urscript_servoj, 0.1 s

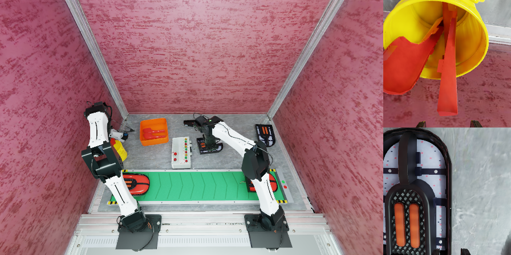R joints 38 129 120 -79 12 116, 374 -59 111, 15 -15 -98, -97 -21 -12, 16. L joints 24 120 118 -81 -22 106, 363 537 183, -5 39 -92, -99 -16 -1, 36. Camera -120 67 892, 64 -1 -77, -1 -100 1
servoj([0.6633, 2.2555, 2.0916, -1.3733, 0.2020, 2.0241]) # right
rq_move(211) # right
servoj([0.4222, 2.0881, 2.0643, -1.4210, -0.3891, 1.8585]) # left
rq_move(156) # left

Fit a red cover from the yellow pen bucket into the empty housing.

rq_move(210) # right
servoj([0.4248, 2.0846, 2.0509, -1.4151, -0.3870, 1.8556]) # left
rq_move(160) # left
